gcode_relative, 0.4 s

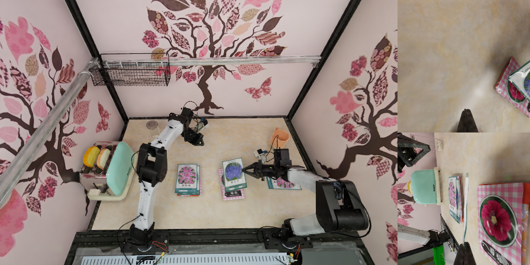R 282 -155 103, 25 88 -41, -3 -42 -91, 2. L 441 51 113, 4 -58 -81, -70 -59 39, 0. Camera -129 73 881, 65 -1 -76, -2 -100 -1

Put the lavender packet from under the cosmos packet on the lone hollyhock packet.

T1 G91 G1 X0.2 Y-0.4 Z-9.0 A0.0 B0.0 C0.0 S0.0
T2 G91 G1 X0.6 Y0.3 Z-0.5 A0.0 B0.0 C0.0 S0.4
